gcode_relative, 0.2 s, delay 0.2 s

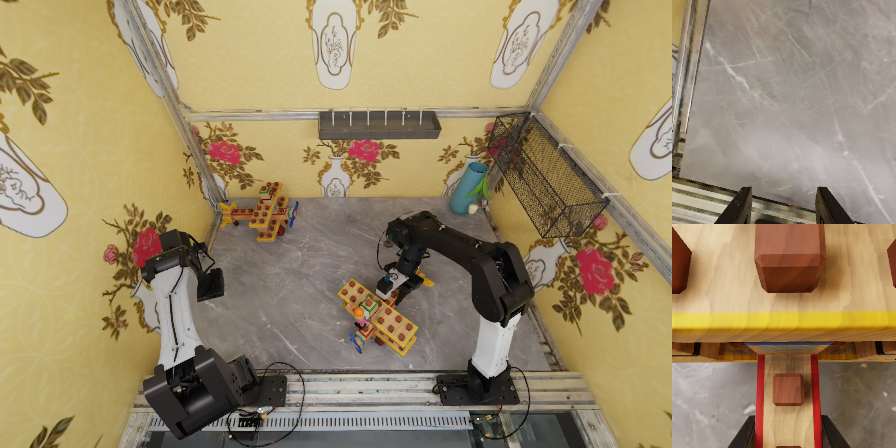R 221 -98 120, -45 30 -84, 69 71 -12, 31. L 207 403 191, 25 7 -97, 26 -97 0, 37. Camera -141 58 882, 65 1 -76, 0 -100 -2

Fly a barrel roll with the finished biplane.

T1 G91 G1 X0.0 Y-0.8 Z-5.0 A1.2 B0.8 C-0.4 S0.0
T2 G91 G1 X0.0 Y0.0 Z0.0 A0.0 B0.0 C0.0 S36.4
